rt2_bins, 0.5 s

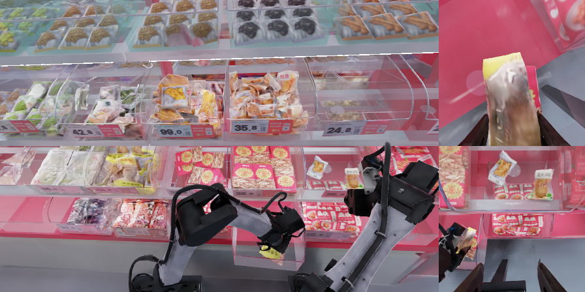R 161 -313 162, 64 -3 -77, -4 -100 0, 55. L 187 -115 -117, 34 -21 -92, -56 -83 -2, 49. Camera -240 34 750, 74 5 -67, 2 -100 -6

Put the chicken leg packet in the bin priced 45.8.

0 128 128 128 128 128 128 102 126 128 128 129 128 128 127
